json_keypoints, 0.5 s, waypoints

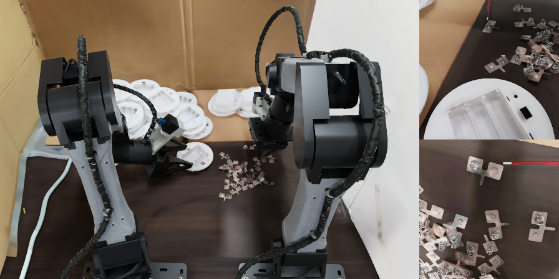R 279 -114 60, 5 19 -98, 21 -96 -17, 10. L 294 70 27, 25 -87 -43, -96 -28 -1, 55. Camera -255 -8 719, 66 2 -75, 1 -100 -1
{"right": {"points": [272.7, -136.0, 178.1, 275.9, -99.4, 62.9, 282.2, -128.1, 57.8]}, "left": {"points": [264.1, 174.0, 78.4, 258.1, 59.5, 26.5, 330.4, 80.3, 27.0]}}

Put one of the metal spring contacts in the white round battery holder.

{"right": {"points": [291.7, -47.7, 171.6, 300.3, 24.6, 75.4, 309.8, 4.2, 64.2]}, "left": {"points": [263.1, 175.1, 72.5, 256.2, 62.8, 16.5, 327.8, 83.4, 16.0]}}
